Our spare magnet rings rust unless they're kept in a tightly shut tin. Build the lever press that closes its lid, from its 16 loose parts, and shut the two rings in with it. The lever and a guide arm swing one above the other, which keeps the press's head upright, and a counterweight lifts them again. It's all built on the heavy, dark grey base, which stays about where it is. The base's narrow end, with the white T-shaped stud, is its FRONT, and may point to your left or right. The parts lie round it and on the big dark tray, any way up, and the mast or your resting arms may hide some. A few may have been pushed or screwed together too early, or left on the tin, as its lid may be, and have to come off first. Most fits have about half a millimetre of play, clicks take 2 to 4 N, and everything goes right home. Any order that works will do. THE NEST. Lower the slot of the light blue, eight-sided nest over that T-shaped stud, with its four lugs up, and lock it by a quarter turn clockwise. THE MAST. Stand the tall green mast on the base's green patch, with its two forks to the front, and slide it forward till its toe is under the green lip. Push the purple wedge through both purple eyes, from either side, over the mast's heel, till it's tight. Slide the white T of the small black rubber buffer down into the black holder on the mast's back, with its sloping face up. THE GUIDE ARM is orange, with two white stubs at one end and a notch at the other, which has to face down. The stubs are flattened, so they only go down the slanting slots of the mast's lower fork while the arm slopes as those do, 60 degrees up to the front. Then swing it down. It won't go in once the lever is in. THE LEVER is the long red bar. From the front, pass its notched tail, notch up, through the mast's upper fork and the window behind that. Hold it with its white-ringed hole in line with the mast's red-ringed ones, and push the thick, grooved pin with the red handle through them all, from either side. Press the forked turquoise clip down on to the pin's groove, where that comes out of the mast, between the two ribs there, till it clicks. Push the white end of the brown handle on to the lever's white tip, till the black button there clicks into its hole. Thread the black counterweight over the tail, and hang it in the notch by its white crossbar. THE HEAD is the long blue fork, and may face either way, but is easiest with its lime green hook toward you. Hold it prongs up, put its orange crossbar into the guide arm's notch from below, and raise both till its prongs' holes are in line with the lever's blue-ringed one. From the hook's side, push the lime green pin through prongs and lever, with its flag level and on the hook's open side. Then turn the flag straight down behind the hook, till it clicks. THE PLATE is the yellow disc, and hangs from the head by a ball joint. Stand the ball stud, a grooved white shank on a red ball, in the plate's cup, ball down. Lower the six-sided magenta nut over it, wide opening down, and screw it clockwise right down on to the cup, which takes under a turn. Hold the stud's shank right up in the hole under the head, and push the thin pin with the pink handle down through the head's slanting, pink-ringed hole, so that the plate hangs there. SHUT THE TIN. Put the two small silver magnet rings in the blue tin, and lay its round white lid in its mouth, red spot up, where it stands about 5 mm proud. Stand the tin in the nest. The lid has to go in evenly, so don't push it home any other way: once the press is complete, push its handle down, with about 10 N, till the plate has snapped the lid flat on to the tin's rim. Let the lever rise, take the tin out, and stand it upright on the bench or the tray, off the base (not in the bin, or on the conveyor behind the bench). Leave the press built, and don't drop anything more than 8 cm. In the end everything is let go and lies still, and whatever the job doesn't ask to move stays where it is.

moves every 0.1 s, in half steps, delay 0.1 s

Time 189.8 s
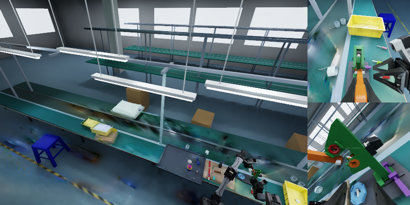C532 R785901478546522586560564452046 L781876493579551466461498408011

L512518504
L511518506
L511518506
L511518508
L511518508
L510518507
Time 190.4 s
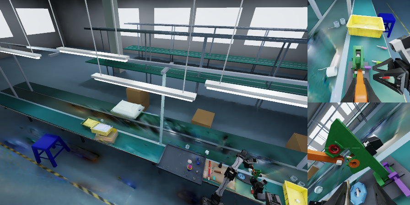C532 R785901478546522586560564452046 L782876493579551465461498408011

L510514507
L508506506
L508506506
L506506505
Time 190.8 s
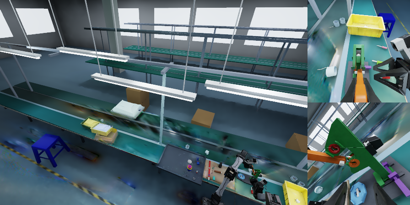C532 R785901478546522586560564452046 L782877493579551465461498408011

L505506504
L503504502
L497496500
L494492501
